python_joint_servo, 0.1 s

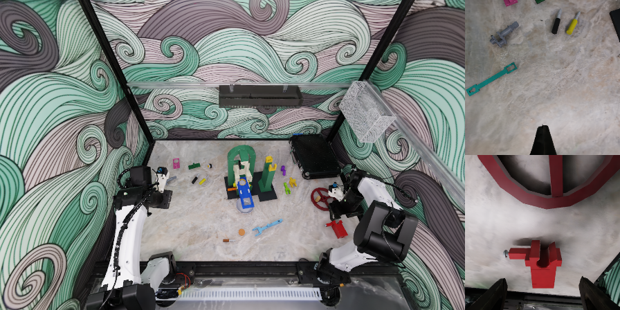R joints -26 90 61 -68 4 -35, 204 -417 75, -13 -1 -99, 17 -99 -1, 73. L joints 11 59 59 -64 9 17, 234 324 190, 46 -7 -88, -14 -99 0, 0. Camera -126 57 887, 64 0 -76, 0 -100 0
right.servo_j([-0.453, 1.573, 1.059, -1.184, 0.074, -0.619])
right.gripper.move(0.073)
left.servo_j([0.190, 1.029, 1.030, -1.116, 0.159, 0.299])
left.gripper.move(0.000)

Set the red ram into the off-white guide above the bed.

right.servo_j([-0.458, 1.585, 1.005, -1.116, 0.073, -0.624])
right.gripper.move(0.074)
